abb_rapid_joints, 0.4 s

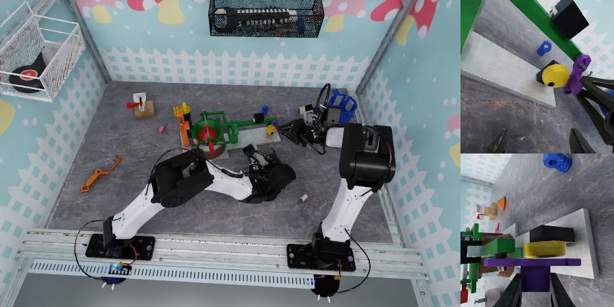R joints -5 109 57 5 -54 29, 431 -202 76, 46 77 -44, 8 -52 -85, 25. L joints -69 135 85 15 -63 -74, 330 -141 62, 96 -4 -27, 15 -75 65, 53. Camera -198 -32 845, 56 2 -83, 5 -100 1
T_ROB_R: MoveAbsJ [-4.5,109.4,57.0,4.9,-54.0,29.0], vmax, fine, tool0;
T_ROB_R: g_MoveTo 25.0;
T_ROB_L: MoveAbsJ [-69.2,135.0,84.9,15.5,-62.7,-73.8], vmax, fine, tool0;
T_ROB_L: g_MoveTo 52.6;

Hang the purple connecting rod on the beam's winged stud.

T_ROB_R: MoveAbsJ [-6.0,113.8,52.2,22.0,-63.2,42.8], vmax, fine, tool0;
T_ROB_R: g_MoveTo 0.0;
T_ROB_L: g_MoveTo 53.7;
